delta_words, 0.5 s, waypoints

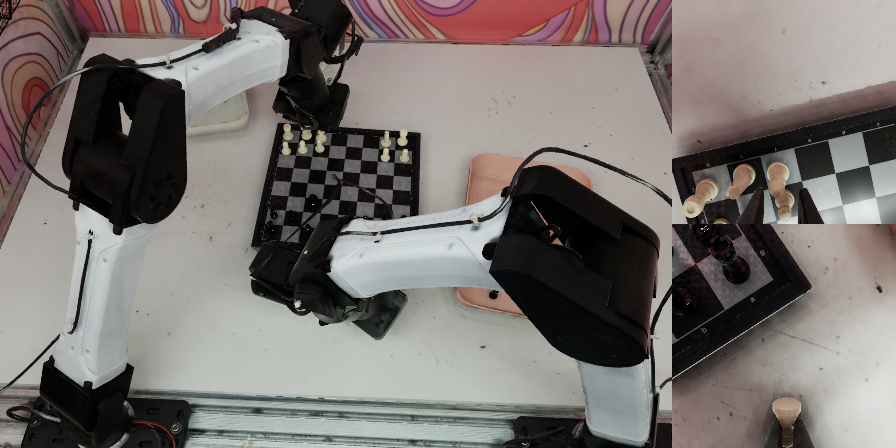R 49 694 312, 31 87 39, 77 0 -63, 8. L -33 639 596, 13 93 34, 94 -1 -33, 18. Camera 708, -1 85 53, 100 1 0

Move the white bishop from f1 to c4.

R right 0 tipaway 0 close 7 L left 2 down 13 away 2 tipnear 1 close 1
